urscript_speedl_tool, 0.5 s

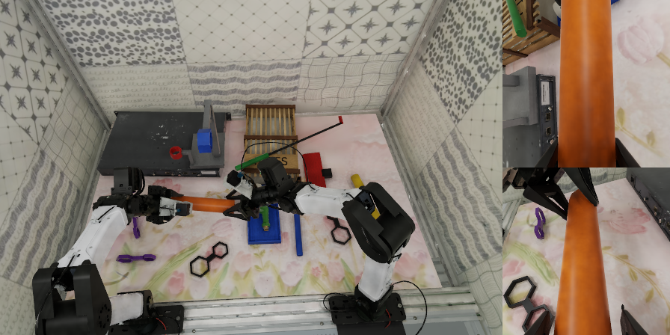R -83 811 420, -89 45 -1, 9 19 98, 59. L -234 807 428, 54 72 44, -9 57 -82, 42. Camera 928, -2 82 57, 100 2 0

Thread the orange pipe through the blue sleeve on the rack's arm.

speedl(in_tool([0.000, -0.001, 0.001, 0.01, 0.00, 0.00]), a=5) # right
rq_move(255) # right
speedl(in_tool([-0.001, -0.001, 0.000, 0.00, -0.01, -0.01]), a=5) # left
rq_move(255) # left
